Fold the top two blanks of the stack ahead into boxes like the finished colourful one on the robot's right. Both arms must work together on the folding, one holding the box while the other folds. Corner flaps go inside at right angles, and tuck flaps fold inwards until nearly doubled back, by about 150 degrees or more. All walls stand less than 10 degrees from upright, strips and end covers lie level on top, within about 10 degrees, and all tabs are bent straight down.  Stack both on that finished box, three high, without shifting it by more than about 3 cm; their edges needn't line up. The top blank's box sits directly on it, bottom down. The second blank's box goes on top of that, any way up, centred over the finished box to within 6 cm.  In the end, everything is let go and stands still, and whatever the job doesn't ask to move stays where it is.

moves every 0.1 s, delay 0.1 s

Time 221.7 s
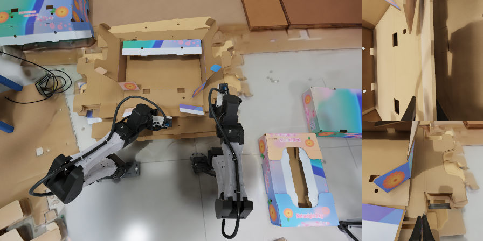C569 R545706352495559580600498507000 L482727346544562565499572431018

R477527525493505499500
R480524526494507499500
R481522526496508499500
R478514523497507499500
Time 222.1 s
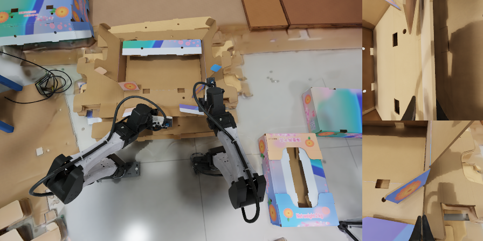C569 R535713361494563577600499509000 L482727346544562565499572431018

R475505519498506499500
R476495523501506500500
R477483533505506501500
R483483538504505501500
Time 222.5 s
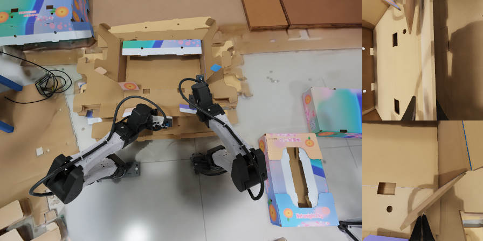C569 R526720367496568573600497508000 L482727346544562565500572431018

R488486540503504500500
R493487529503503500500
R497488517503502500500
R500476494503502500500
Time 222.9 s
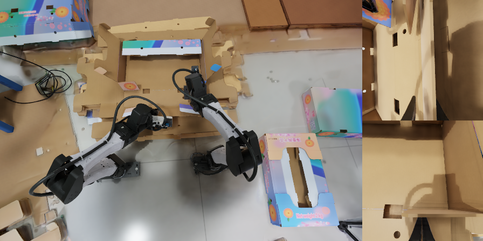C569 R522719376497568573600497506000 L482727346544562565500572431018

R500464478503502500500
R501452466505503501500
R498442465508503503500
R501430474511504503514
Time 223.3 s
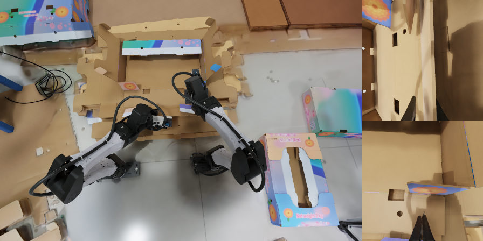C569 R523713367498570571600496507000 L482727346544562565500572431018

R503419484514504503510
R511413501516504505516
R520415510514504507509
R533435528508502511511
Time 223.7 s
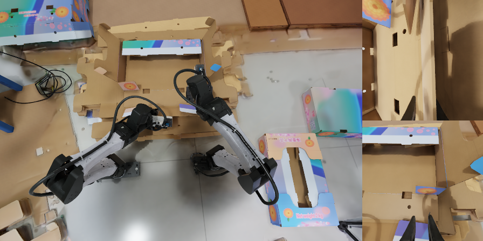C569 R524689362496561579600500505017 L482727346544562565500572431018

R539453543503499514506
R537468552500494516508
R528475557499489518505
R524475558500487519507
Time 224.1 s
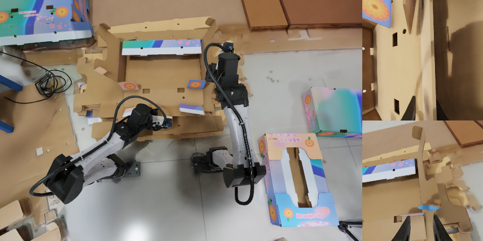C569 R543674376497557582599515493029 L482727346544562565500572431018

R523469558502487520505
R508484562503488516504
R494503565502490512500
R481523566501492507500
